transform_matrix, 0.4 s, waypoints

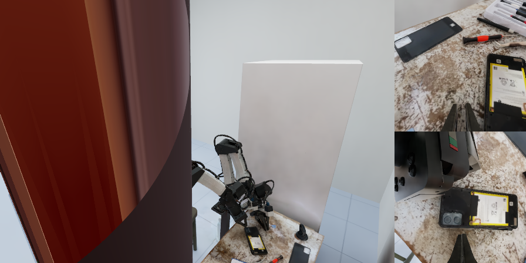R 189 110 58, 48 27 -84, 75 -62 22, 0. L 274 180 39, 68 -45 -58, -55 -84 1, 10. Camera 530 -649 874, -62 70 -36, 75 66 0
right matrix: 0.460 0.750 0.476 0.189 0.733 -0.623 0.273 0.110 0.501 0.224 -0.836 0.058; gripper: 0.000
left matrix: 0.487 -0.550 0.679 0.274 -0.311 -0.835 -0.453 0.180 0.816 0.010 -0.577 0.039; gripper: 0.010

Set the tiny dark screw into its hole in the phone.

right matrix: 0.459 0.750 0.476 0.188 0.734 -0.622 0.273 0.110 0.501 0.224 -0.836 0.058
left matrix: 0.493 -0.547 0.677 0.275 -0.311 -0.837 -0.450 0.179 0.812 0.012 -0.583 0.010; gripper: 0.011
